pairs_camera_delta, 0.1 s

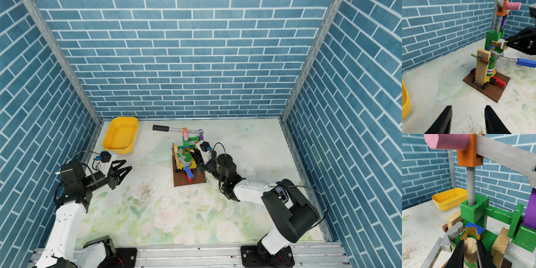R -32 80 858, -72 -47 51, 69 -55 46, 16. L -298 126 791, 67 -36 65, 72 52 -45, 40. Camera 914, 0 -64 -77

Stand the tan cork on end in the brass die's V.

R: position x=-2 y=+0 z=+3 rotation rx=-0.3 ry=+0.9 rz=-0.3 grip=-2 | L: position x=+0 y=+0 z=+0 grip=+1
